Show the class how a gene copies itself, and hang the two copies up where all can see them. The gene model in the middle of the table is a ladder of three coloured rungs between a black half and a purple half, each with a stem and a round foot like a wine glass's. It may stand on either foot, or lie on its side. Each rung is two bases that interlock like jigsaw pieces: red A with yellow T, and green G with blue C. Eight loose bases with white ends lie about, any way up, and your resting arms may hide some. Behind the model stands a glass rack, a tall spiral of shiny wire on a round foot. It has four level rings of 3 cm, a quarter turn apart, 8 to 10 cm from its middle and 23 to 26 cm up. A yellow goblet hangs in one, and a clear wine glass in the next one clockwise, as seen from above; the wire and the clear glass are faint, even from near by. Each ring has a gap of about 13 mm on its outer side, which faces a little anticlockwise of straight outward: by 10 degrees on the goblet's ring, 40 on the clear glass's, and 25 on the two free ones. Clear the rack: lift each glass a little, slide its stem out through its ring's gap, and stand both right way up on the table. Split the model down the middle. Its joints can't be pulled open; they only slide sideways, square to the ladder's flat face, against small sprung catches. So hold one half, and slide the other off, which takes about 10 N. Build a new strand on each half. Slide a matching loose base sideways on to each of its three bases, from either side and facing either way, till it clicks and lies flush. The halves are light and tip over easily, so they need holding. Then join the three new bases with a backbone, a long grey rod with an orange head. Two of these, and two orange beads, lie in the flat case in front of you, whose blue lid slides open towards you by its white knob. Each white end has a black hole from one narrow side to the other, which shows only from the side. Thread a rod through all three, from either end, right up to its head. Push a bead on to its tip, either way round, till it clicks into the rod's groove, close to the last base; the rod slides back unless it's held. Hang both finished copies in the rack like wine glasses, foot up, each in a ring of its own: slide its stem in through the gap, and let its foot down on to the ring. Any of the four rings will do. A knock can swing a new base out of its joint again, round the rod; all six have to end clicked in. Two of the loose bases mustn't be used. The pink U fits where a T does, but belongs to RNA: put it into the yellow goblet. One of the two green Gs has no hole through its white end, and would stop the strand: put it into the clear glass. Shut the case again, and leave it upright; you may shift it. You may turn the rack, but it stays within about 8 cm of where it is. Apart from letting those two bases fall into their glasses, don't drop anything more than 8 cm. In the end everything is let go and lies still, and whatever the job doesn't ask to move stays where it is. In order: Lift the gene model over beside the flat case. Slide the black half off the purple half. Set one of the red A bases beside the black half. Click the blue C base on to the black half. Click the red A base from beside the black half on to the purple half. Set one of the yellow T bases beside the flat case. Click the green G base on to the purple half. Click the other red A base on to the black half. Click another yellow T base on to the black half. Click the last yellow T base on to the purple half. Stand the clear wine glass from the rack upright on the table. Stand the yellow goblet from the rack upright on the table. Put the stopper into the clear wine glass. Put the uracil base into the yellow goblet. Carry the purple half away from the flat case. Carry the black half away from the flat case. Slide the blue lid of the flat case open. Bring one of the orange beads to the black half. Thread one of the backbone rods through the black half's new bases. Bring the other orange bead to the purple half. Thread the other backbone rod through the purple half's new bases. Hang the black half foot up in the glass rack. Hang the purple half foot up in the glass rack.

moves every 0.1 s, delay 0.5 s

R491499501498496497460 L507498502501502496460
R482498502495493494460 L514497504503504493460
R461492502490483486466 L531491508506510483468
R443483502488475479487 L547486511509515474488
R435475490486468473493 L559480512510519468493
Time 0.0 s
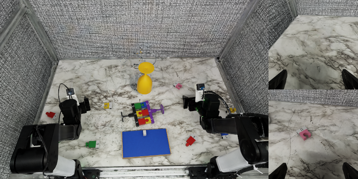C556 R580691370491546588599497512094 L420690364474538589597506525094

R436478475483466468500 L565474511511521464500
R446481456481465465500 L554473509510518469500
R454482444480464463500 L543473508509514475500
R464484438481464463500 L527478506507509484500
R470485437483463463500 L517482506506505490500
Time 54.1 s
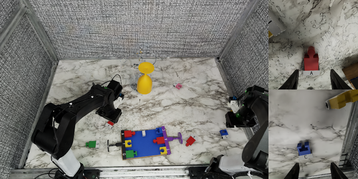C556 R620692324508600499600493504052 L470699338505600503588497452053

R496506500500500504500
R496506500500500504500
R496506499499500504500
R496505499499500503500
R497503499
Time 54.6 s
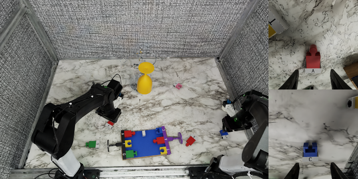C556 R618695323504600500599496513052 L470698338503600503588499452053

hold
hold
hold
hold
R499507500
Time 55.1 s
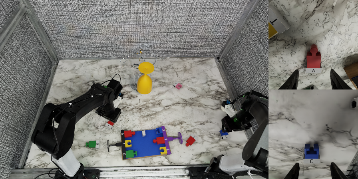C556 R618697323502600499599499513052 L469698338502600503588499453053

R498514499500501500500
R498517499
R499515501
R501511504
R502509504
R501509504
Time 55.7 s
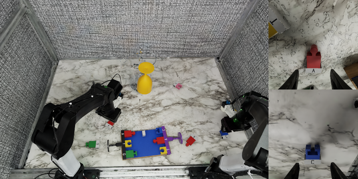C556 R617699323501600499599499513052 L469698338502600503588499453053

R501509503
R501509503
R501507503
R501504503
R501502503
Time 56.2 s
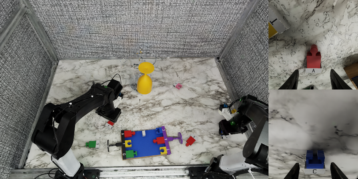C556 R617704322500600498599500513052 L469698338502600503588499453053

R500501502
hold
hold
hold
hold
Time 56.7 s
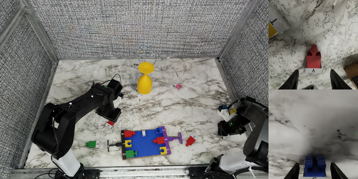C556 R617706322501600499599499513052 L469698338502600503588499453053

R500500501500501500460
R500500501500501500460
R500500501500500500464
R500499500500500500471
R500499500500500500471
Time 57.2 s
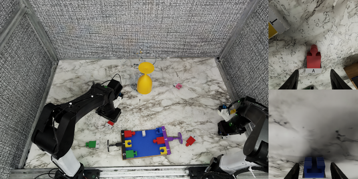C556 R617707322501600499599499512053 L469698338502600503588499453053

R500499500500500500471
R500494500
R500489500
R493479506500497500490
R488470513501493500490
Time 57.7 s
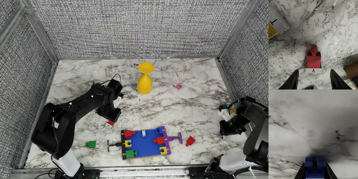C556 R617707323501600499599499512029 L469698338502600503588499453053

R472467527502485499490
R459470534502480500490
R443476535500475500490
R438481531499475501490
R433485524498475501490
R432486518499476501490
R430486511499476500490
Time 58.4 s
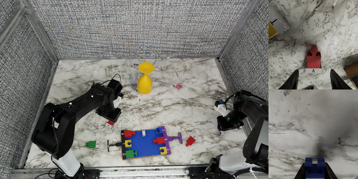C556 R611700329501600500597499523029 L469698338502600503588499453053

R429485507500477500490
R429486499500478500490
R429486494500478500490
R431487486499479500490
R432487481499479500490
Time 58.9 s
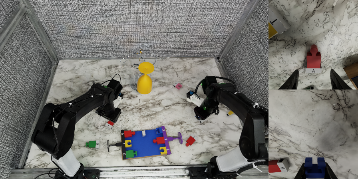C556 R582694341500600501580499560029 L469698338502600503588499453053

R434488473499479500490
R436488468499479500490
R440488462500479500490
R442488459500480500490
R447489453500480500490
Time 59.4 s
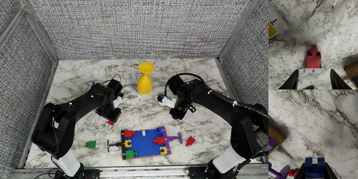C556 R549691339499600502553499585029 L469698338502600503588499453053

R450489450500481500490
R456490446500481500490
R459491445500482499490
R469499455500486499490
R478507465500490499490
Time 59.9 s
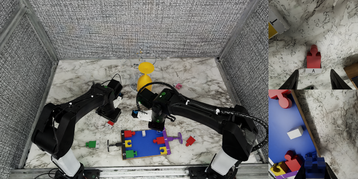C556 R521687322498600501522499598029 L469698338502600503588499453053

R490516483500495499490
R494520496
R497518503
R497514505
R496506505
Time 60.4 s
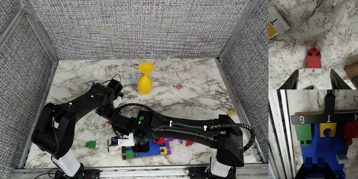C556 R503687296499600500491500600029 L469698338502600503588499453053

R497503505
R498502505
R500502505
R500502504
R501501504
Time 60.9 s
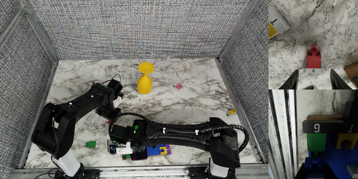C556 R502692294500600500490501599029 L469698338502600503588499453053

R500501503
R500501502
R501501502
hold
hold
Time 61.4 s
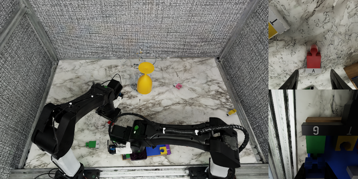C556 R501693295499600500490500599029 L469698338502600503588499453053

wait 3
R501500501
R502500501500500501490
hold
hold
R499496500
R498496500
R499496500
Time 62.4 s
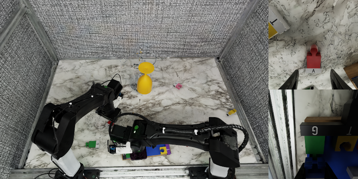C556 R502694295499600500490500600029 L469698338502600503588499453053

R499496500
R499496500
R499496500
R499496500
R500497500
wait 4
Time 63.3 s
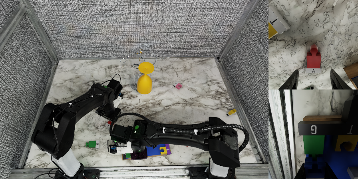C556 R502694295499600500491500600029 L469698338502600503588499453053

R500501499
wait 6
R500501499500499500490
hold
hold
hold
hold
R500502500
R499504500
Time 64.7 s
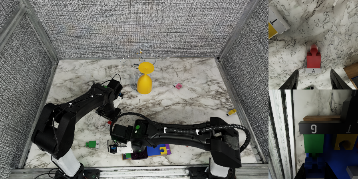C556 R502693295499600500490500600029 L469698338502600503588499453053

R500506500
R499507500
R499511500
R499512500
R499512500
R499513500
R499513500
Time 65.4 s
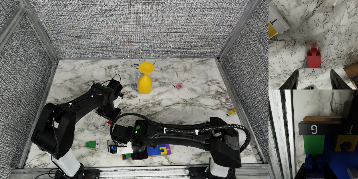C556 R502694295498600500490500599029 L469698338502600503588499453053

R499514500
R499510501
R500506501
R500505500
R500505500
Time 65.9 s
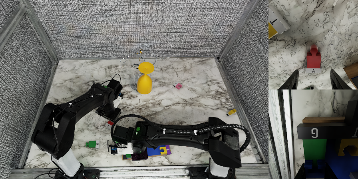C556 R502697295497600500490499599029 L469698338502600503588499453053

R500505500
R500505501
R500505500
R500505500
R499504500
R499502501
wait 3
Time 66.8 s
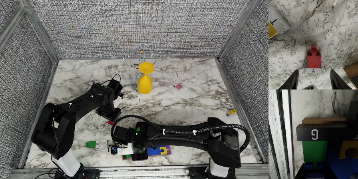C556 R502698295497600500490500599029 L469698338502600503588499453053

L499509499
L499515499500501500500
L498518498499502501500
L499517499
L500515500
L500513500
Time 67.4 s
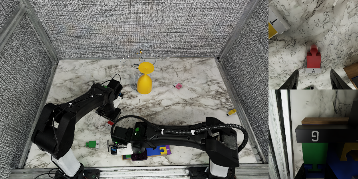C556 R502698295498600500490500599029 L469698338502600503588499453053

L500511500
L499511500
L499511500
L499510500
L500508500
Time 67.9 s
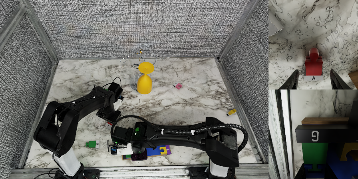C556 R502698295498600500490500599029 L469703338502600502588499452053

L500505499
L499503499
L499503498
L498503498
L498503498
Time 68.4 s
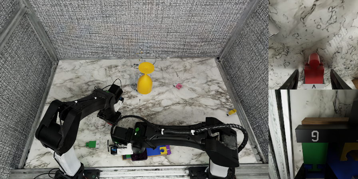C556 R502698295498600500490500599029 L469707338502600503588499452053

L498502498
L499501498
L500501499
hold
hold
hold
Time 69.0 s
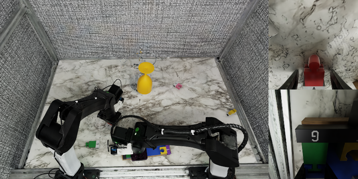C556 R502698295498600500490500599029 L469707338502600503588499452053

hold
R500501500500500500514 L500500500500500500460
R500501500500500500511 L500500500500500500460
R500501500500500500510 L500500500500500500465
R500497500 L500500500500500500471
R500496500 L500500500500500500471
R500496500 L500500500500500500471
R500495500
R500493500
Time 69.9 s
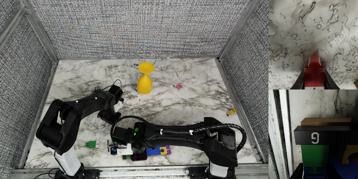C556 R502700295499600500490500599040 L469708338502600503587499452029

R500487500
R500481500
R499473500
R500467500
R501465500
R504466500
R511469510500505501500
R517471520500509501500
R530474538500518502500
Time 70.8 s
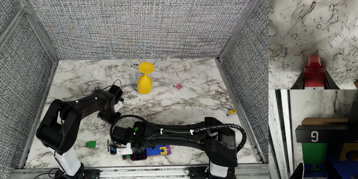C556 R502697295499600500490500599040 L469708338502600503587499452029

R538476551501524504500
R548479556501529505500 L500499500
R555484553501531504500
R559487547501531504500 L501490500
R560489543501531505500 L501482500500501500490
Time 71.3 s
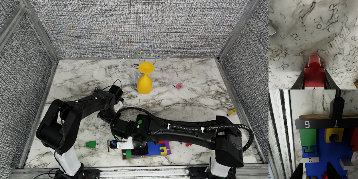C556 R503688300497600500495500600040 L469708338502600503587499452029

R563489537502532505500 L512469498500505499490
R564489533502532506500 L524456498502510499490
R566490526503533507500 L542448491503517498490
R568490523504534507500 L553444484502523498490
R570492515505534506500 L556450473501526499490
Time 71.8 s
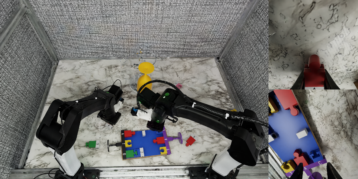C556 R524681324493600505536498593040 L469708337502600502587499452029

R569492511506535506500 L556457466500527499490
R568494503506534506500 L553473457498527501490
R567494499506534506500 L553484452498528502490
R551495497506527505500 L552493448498529502490
R535496497505520504500 L552496445499529501490
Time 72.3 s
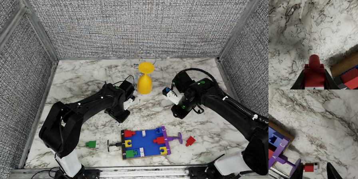C556 R558677339493599513578497562040 L487692335504600505574500433029

R514498500504510503500 L548495444499528500490
R503498501503505502500 L546495443500527499490
R498498502502502502500 L536502452500522498490
R497498502502501502500 L527510462500517499490
R498498502502501502500 L516517480500509499490
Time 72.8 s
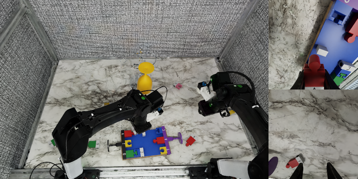C556 R586676339497598522597498523040 L510686316504600502541500409029

R498498502502501502500 L510521493500504498490
R498498502 L506518499
R498498501 L505512500
L506505501
L505502500
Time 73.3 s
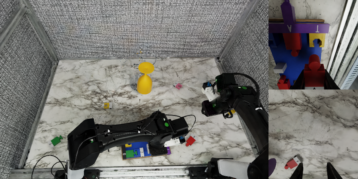C556 R587676338497597522598499519040 L523688297504600501513500401029

L503501500
L502501499
hold
hold
hold
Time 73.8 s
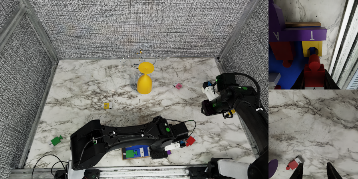C556 R586675339495597524598500519040 L524694296505600501511500401029

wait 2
L501500500499499500490
L501499501499498500490
L502500501
L502500501
L503499501
L503498501
L503498501
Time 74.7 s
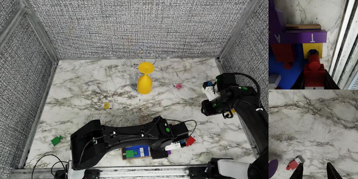C556 R586675339495597524598500519040 L525694296505600501511500401029

L502498501
L502498501
L502498501
L502498501
L502498500
L502498500
L502498500
L502498500
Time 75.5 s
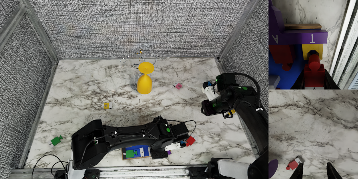C556 R586675339495597524598500519040 L525695296505600500511500401029

L502498500
hold
hold
hold
hold
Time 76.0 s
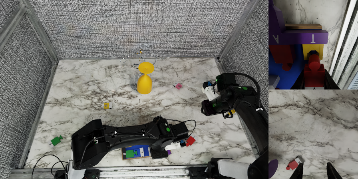C556 R586675339495597524598500519040 L525694296505600500512499401029

L500502500500499499490
L500504500
L499507500
L498510499
L496514499
L496515499
L496515499
L496517499
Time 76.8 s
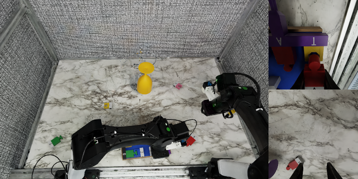C556 R586675339495597524598500519040 L526694297507600501513500401029

L496520499
L496522499
L496519499
L496516499
L496516499
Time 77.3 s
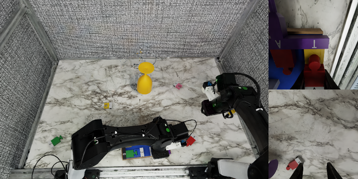C556 R586675339495597524598500519040 L526695297508600501513500401029

L496516499
L496516499
L496516499
L496516499
L496516499
L496516499
L496516499
L496513499
L497510499
L497506499499500501490
L498502500
L499498500
L500494500500500500490
L499494500
L496496500
L493498499499500503490
L492498498499500503490
L493498499
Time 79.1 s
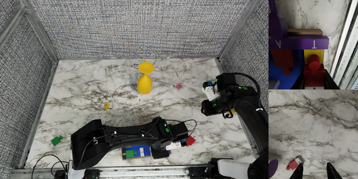C556 R586675339495597524598500519040 L527695297510600501513500401029

L495499499
L496499500
L497499500
L497498500
L497498500
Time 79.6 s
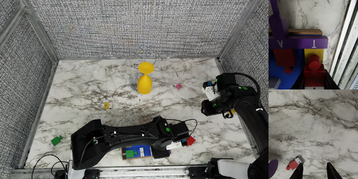C556 R586675339495597524598500519040 L527694297508600501513499401029

L497499500
L498498500
hold
hold
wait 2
L499499500
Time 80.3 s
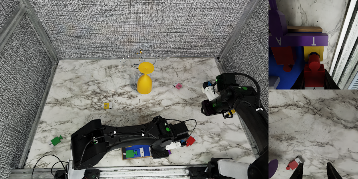C556 R586675339495597524598500519040 L526694297507600500513499401029

L498500500
hold
hold
hold
L498500499
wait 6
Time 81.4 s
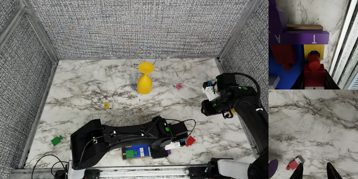C556 R586675339495597524598500519040 L525695297506600500514499401030

L502499500
L503499500500499501490
L503499500
L503499500
L504499500
L504499500
L503500501
L501502500
L498505500
L498505500
L499505500
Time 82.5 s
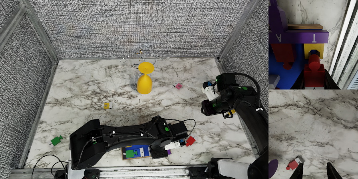C556 R586675339495597524598500519040 L525694297507600500514499401030

L499503500
hold
hold
hold
L499501500
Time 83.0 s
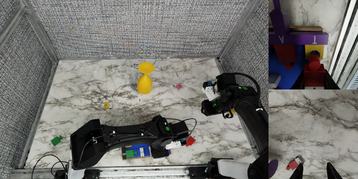C556 R586675339495597524598500519040 L526693297507600500515499401030

L499501499
L498501499
L498501499
L498501499
L498501499
L498501499
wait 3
L501498500
L501498500
L501498500
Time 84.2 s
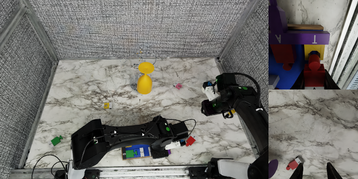C556 R586675339495597524598500519040 L525695296505600500515499401030

L501498500
L501498500
L500498500
L500498500
L500498500
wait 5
L500502500
L501504500
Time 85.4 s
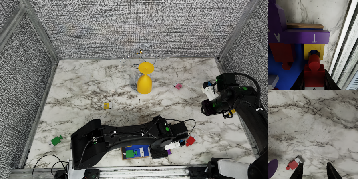C556 R586675339495597524598500519040 L525694296506600500515499401030

L501506500
L501508500
L501512500
L501514500
L501514500
L501517501
L502520501
L502522500
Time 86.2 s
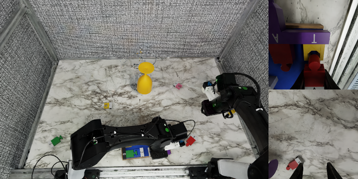C556 R586675339495597524598500519040 L525696296506600500515499401030

L502519500
L501517501
L501517500499500503490
L501517501499500503490
L501517501499500503490
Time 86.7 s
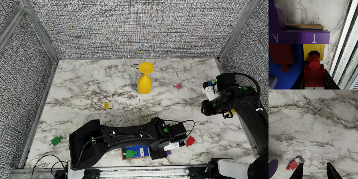C556 R586675339495597524598500519040 L525696296508600500515499401030

L501517501499500503490
L501517501499500503490
L501517501499500503490
L501517501499500503490
L501517501499500503490
L501513501
L501509500499500502490
L501504500
L500500500500500501490
L500497500
L501494500
L502494501
L502495501499500502490
L503495501
L503497501
hold
L500502501
L501503501
L501504501
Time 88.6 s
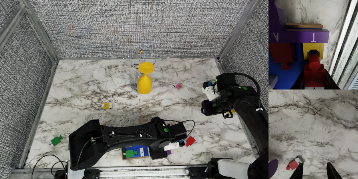C556 R586675339495597524598500519040 L525695296508600500515499401030

L500505501
L500504501
hold
hold
hold
